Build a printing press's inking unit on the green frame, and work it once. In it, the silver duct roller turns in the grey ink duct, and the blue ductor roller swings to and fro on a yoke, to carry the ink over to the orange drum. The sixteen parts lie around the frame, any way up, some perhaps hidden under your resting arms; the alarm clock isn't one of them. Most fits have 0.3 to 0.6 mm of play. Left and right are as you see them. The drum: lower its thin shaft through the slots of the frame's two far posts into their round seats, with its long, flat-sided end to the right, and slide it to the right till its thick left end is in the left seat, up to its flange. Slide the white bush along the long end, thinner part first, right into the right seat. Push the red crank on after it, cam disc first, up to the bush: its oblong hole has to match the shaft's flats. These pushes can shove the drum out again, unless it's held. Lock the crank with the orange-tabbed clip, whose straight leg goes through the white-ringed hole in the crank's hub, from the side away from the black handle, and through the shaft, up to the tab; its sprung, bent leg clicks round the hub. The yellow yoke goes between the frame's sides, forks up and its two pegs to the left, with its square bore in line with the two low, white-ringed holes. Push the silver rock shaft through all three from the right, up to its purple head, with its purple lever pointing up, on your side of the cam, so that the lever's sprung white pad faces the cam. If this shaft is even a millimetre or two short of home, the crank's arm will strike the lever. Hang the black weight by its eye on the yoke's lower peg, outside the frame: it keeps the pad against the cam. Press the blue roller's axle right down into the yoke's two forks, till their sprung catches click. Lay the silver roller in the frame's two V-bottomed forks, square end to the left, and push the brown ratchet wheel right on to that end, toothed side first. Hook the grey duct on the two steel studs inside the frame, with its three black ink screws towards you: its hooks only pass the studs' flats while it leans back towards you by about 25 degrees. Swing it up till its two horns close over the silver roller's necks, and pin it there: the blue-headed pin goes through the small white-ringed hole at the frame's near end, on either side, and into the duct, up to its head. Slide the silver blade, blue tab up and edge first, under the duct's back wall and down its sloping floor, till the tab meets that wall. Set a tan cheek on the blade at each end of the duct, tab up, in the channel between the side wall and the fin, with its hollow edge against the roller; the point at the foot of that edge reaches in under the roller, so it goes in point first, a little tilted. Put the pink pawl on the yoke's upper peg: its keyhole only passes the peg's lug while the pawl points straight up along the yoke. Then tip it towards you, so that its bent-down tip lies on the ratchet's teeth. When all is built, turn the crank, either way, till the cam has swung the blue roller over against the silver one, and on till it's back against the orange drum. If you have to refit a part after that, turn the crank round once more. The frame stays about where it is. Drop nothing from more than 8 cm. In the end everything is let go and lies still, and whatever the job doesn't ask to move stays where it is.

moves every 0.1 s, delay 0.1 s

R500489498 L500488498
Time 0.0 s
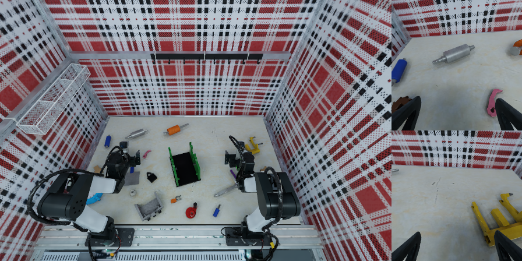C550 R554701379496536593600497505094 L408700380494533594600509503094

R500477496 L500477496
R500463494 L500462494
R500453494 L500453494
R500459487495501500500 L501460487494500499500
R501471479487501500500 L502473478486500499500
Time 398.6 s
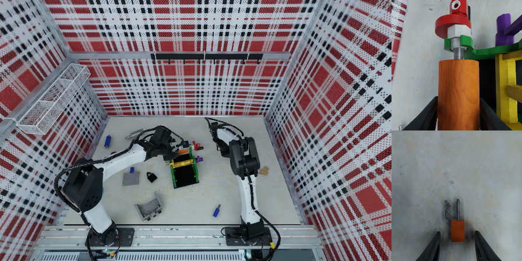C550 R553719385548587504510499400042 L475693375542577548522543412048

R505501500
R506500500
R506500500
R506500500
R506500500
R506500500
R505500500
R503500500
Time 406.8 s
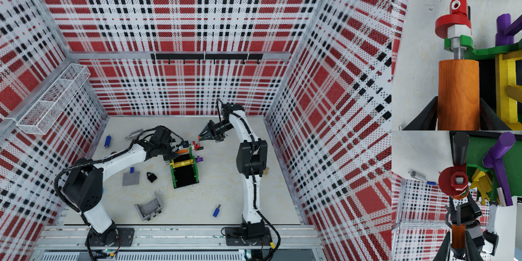C550 R504674380415550484524511404016 L475693375542577548522543412048

R500501498499500500490
R500502498
R500502498
R500502498
R500502498
R500502498
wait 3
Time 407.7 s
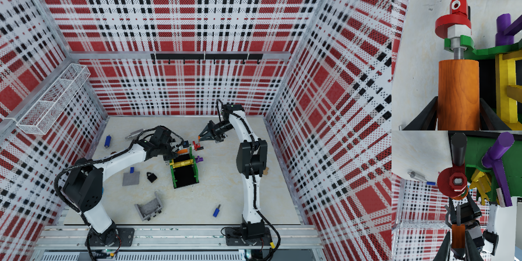C550 R504675380415549484524510403016 L475693375542577548522543412048

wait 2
R500498500
R500498500
R499500501499500500490
R497502502497500501490
R497502502497500501490
R497504502496500501490
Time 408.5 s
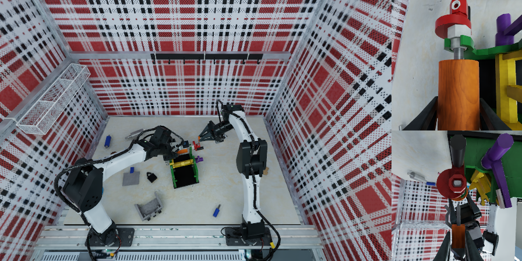C550 R504675380414549484524510403016 L475693375542577548522543412048

R496506501495500501490
R497507501495500501490
R497507501496500501490
R497505500496499501490
R497503500497499501490
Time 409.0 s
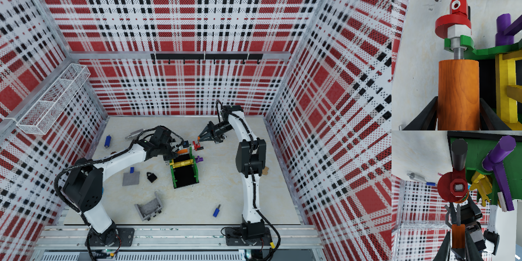C550 R503676380414548483524508403016 L475693375542577548522543412048

R498503500
R498502499
R498501499
R498501499
R498502500
R498502500
R498502500
R498502500
R498501500
R498502500
R498502500
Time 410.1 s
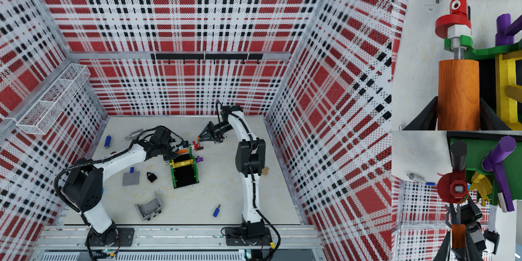C550 R503677381414548482524508403016 L475693375542577548522543412048

R498502499
R498502499
R498502499
R498502499
R498502499
R498502500
R499502500
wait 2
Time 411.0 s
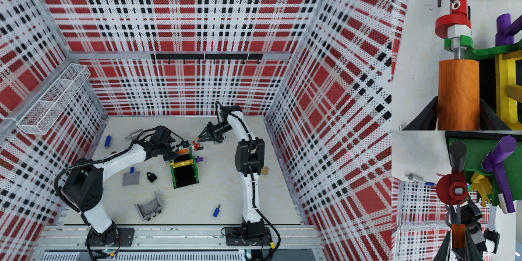C550 R503678380414547481525506403016 L475693375542577548522543412048

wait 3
R500500500
R500501500
R501502500
R501504500
R501504500
R501505500
R501507500
R501508501
R501508501
R501507502
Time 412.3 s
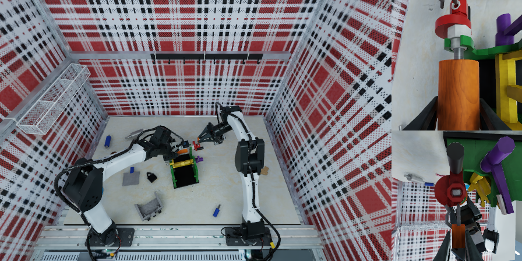C550 R503678380414547480525506403016 L475693375542577548522543412048

R501508501
R501508501
R501509501
R501507502
R501506502
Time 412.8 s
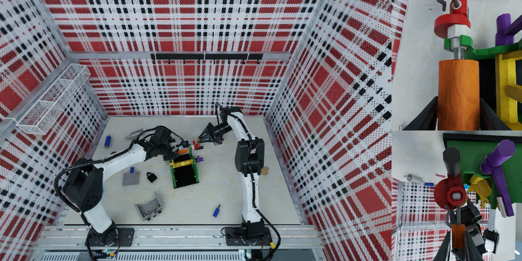C550 R503679380414546480525505403016 L475693375542577548522543412048

R501506501
R501506501
R501506502
R501506501
R501506501
R501506501
R501506501
R501506501
R501506501
R500500500500500500490
hold
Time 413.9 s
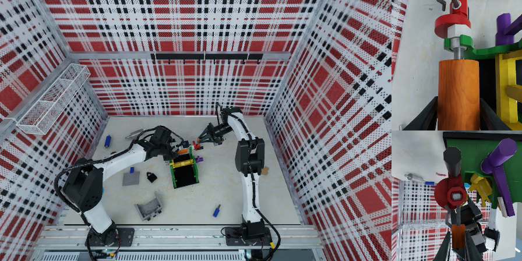C550 R503679380413545481524505403016 L475693375542577548522543412048

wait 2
R501500500
R502500501501500498490
R502501501
R502501501
R502502502
R502503502
R502504502
R502505502
R501506502
R501507502
R501506502
R501506502
R502506502
R501506502
R501506502
R501507502
R502506502
R501506502
R501507502
R501506502
R501506502
R501506502
R501506502
R501506502
R501506502
R502503499500504497490
R504501496498508497490
R501500496499503497490
R498499498499496497490
R497499501500491497490
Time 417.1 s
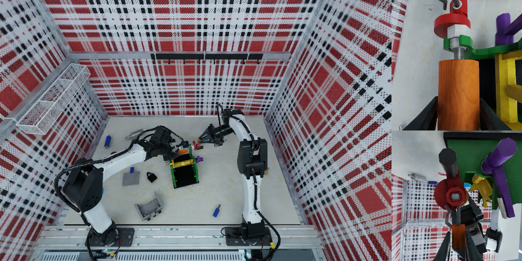C550 R503679380412545484521506402016 L475693375542577548522543412048

R498499500501488499490
R501501498502494499490
R502502499503501500490
R504504502503507499490
R506504503503511498490
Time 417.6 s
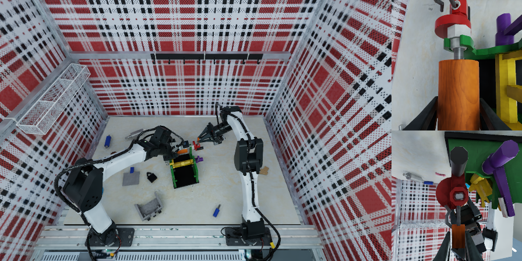C550 R503680380412544481524506403016 L475693375542577548522543412048

R504503503501505496490
R504497501499498495490
R502494499499492496490
R500496497499489498490
R501497496500495500490
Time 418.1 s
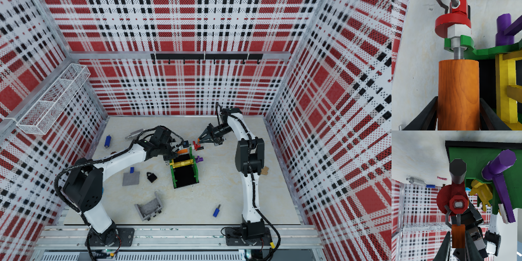C550 R503682381414547479526504403016 L475693375542577548522543412048

R501497496501502501490
R501495497501504501490
R501492498501503501490
R501484499
R501483498
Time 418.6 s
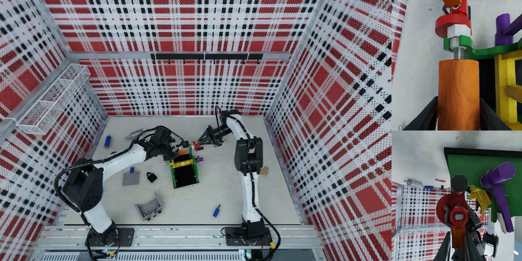C550 R503685381414547479526505404016 L475693375542577548522542412048

R501483498
R501483498
R501483498
R501483498
R501483498
R501484498
R501485498
R501487498
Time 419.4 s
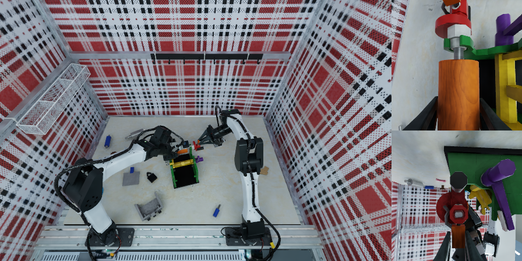C550 R503684381414547480525505403016 L475693375542577548522542412048

R501489498
R501489498
R501489498
R501489498
R501489498
R501489498
R501490498
R501492498
R501496499
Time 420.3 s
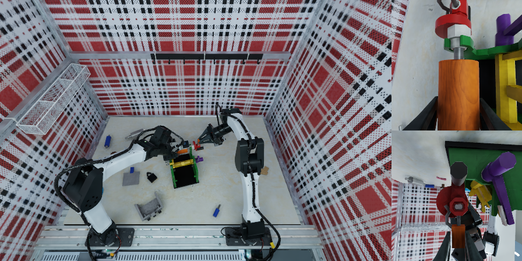C550 R503681380414547481525507403016 L475693375542577548522543412048

hold
R500505501
R500506501
R500506501
R500506501
R500508501
R499509502
R500510502
R500511502
R499512502
R499513502
R499513503
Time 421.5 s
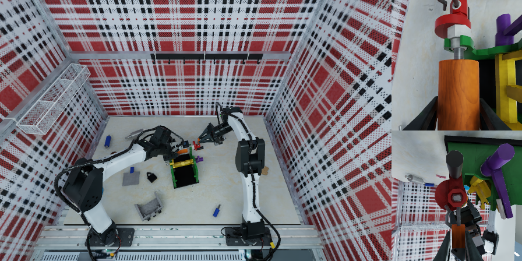C550 R503680380414547481525507403016 L475693375542577548522543412048

R499512502
R499512502
R499512502
R499512502
R500512502
R499512502
R500510501
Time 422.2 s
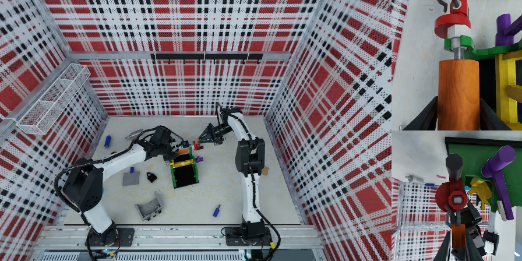C550 R503681380414547481525507403016 L475693375542577548522543412048

R500509501
R500509501
R500509501
R500509501
R500508501
R500507501
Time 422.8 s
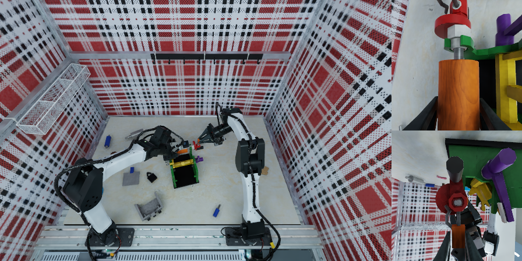C550 R503681380414547481525507403016 L475693375542577548522543412048

R500507501
R500507501
R500508501
R500507501
R499507501
R499507501
R500507501
R500507501
R500507501
R500507501
R499507501
R500509501
R500510501498500499490
R500511501
R500513501
R501514501
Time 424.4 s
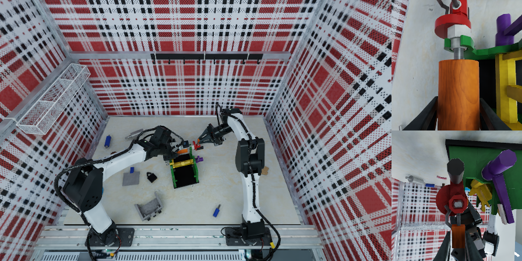C550 R503682381414547482525507403016 L475693375542577548522543412048

R501515501498500498490
R501515501
R501516501498500497490
R502517501498500497490
R502518501498500496490
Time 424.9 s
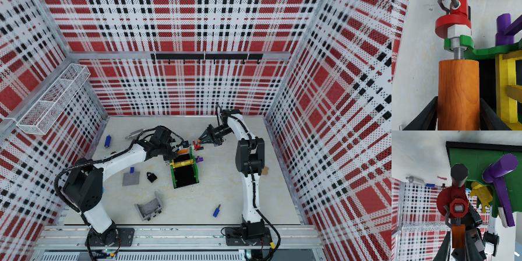C550 R503683381413546482524507403016 L475693375542577548522543412048

R502519501498499495490
R502519501498499495490
R503520501498499495490
R503521501498499494490
R503523501498499494490
R503524501498499494490
R504525501498499493490
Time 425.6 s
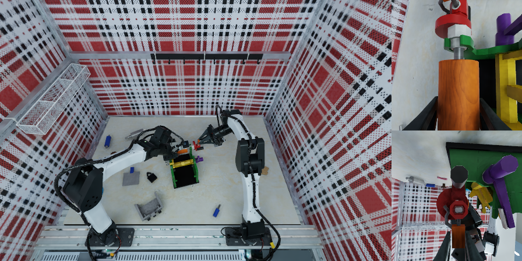C550 R503683381413546482524507403016 L475693375542577548522543412048

R504526501498499493490
R504526501498499493490
R504528501498499492490
R505528501498499492490
R505528501498499492490
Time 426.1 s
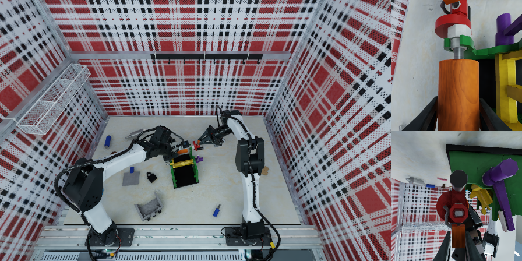C550 R503685381413546482524507403016 L475693375542577548522543412048

R505529501498499491490
R505529501498499491490
R506530501497499491490
R506530501497499491490
R506529500497499491490
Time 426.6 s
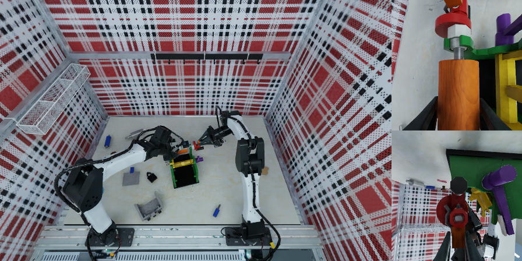C550 R503686381414547482524507403016 L475693375542577548522543412048

R506530500497499491490
R506531500497499491490
R506532501497499491490
R506532501497499491490
R506532501497499491490
R506532501497499491490
R506532501497499491490
R506532501497499491490
R506531500497499491490
R506531501497499491490
R506531500497499491490
R503518501499499495490
R500506501500500500490
R500506501500500500524
R500507501500500499524
R501507501500500498520
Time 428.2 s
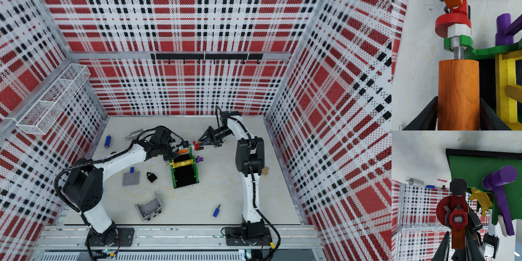C550 R503687381413546482524507403038 L475693375542577548522543412048

R501505501
R500504501
R500504500
R500503501
R500503500
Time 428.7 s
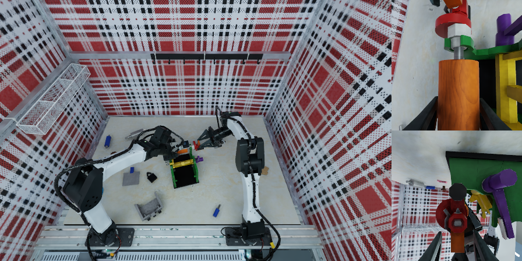C550 R503687381413546482524507403039 L475693375542577548522543412048

R500502501
R500502501
R501502501
R500502500
R500502500
R500502500
R501502501
R500502500
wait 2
L500500500500501500514
L500500500500501500509
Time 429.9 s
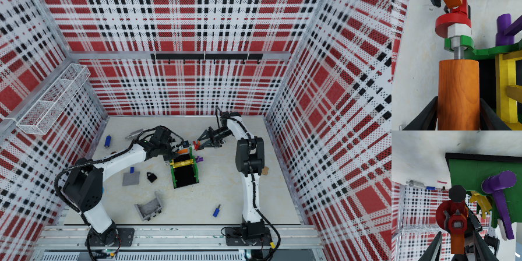C550 R504688381413547482524507403039 L475693375542577548522543412048

L500500499500501500508
L496506496498500503500
L494507496498499504500
L492508496498499504500
L492508496498498504500
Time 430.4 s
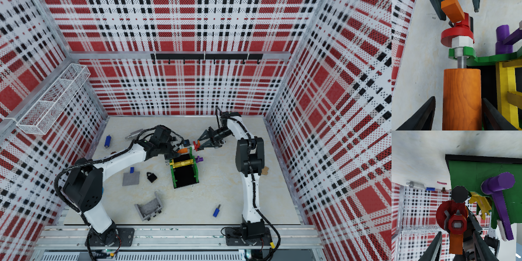C550 R504688381414548482524507403039 L477691376547574548522543413057

L492508496498498505500
L492508496498498505500
L491508497498498505500
L490508497498498505500
L490508497498498505500
L491509497498498505500
L491508496498498505500
L491508496498498505500
L491509496498498505500
L491508497498498505500
L491509496498498505500
L491508497498498505500
L491508497498498505500
L491508497498498505500
L491508496498498505500
L491508496498498505500
L491508497498498505500
L491508497498498505500
L491508497498498505500
L491508497498498505500
L491508497498498505500
L491508496498498505500
L492508496497499504500
L493508496497499504500
L494508496497499504500
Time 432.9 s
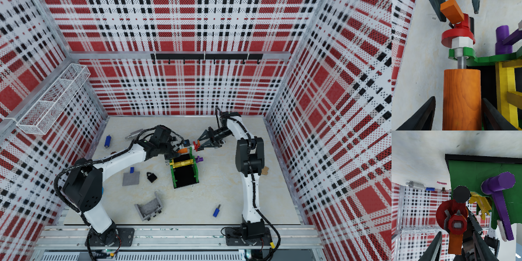C550 R503688381414548482524507403039 L477691376546574549522544413057

L494508496497499504500
L494508496497499503500
L495508496497500503500
L495507496497500503500
R508496502 L491499490498500503500
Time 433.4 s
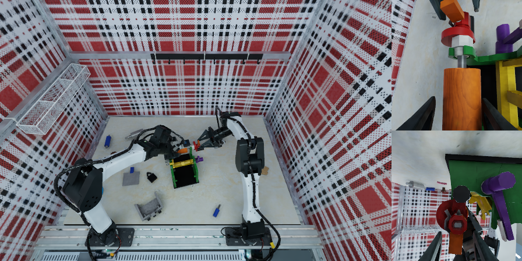C550 R503688381414548482524507403039 L477691376546574549522544413057

R516492504 L486490485498499503500
R521490503501499500500 L481482479497499503500
R524491499 L478480476497499504500
R525493491505496496500 L478488475495500504500
R523493485511493492500 L478496476493500505500
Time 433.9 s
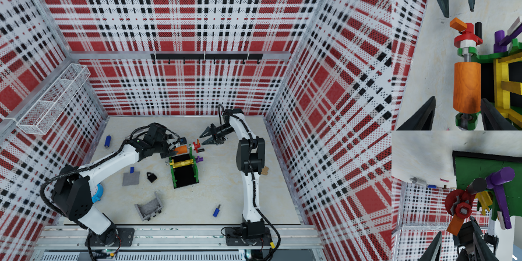C550 R508684383414548483525511404039 L473678371547571553524548415057

R521492480517491490500 L479502479492500506500
R521486477521490489500 L481505481492500506500
R522479479525489489500 L471512489492494504500
R522479483527489489500 L461516498492489502500
R519486489521492491500 L464518500492489501500
